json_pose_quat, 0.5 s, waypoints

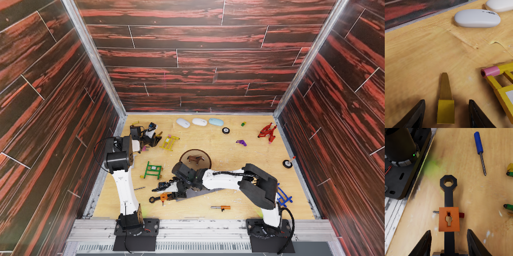R 133 168 68, -17 69 -71, 97 24 0, 47. L 525 290 17, 69 -49 -54, -58 -81 -1, 52. Camera -114 51 911, 62 0 -78, 0 -100 0
{"right": {"position": [0.133, 0.168, 0.068], "rotation": [0.302, -0.571, -0.726, -0.237], "gripper": 0.047}, "left": {"position": [0.525, 0.290, 0.017], "rotation": [0.144, 0.835, -0.268, 0.458], "gripper": 0.052}}

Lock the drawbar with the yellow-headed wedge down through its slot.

{"right": {"position": [0.133, 0.167, 0.068], "rotation": [0.302, -0.571, -0.726, -0.236]}, "left": {"position": [0.527, 0.291, 0.018], "rotation": [0.146, 0.835, -0.264, 0.459]}}
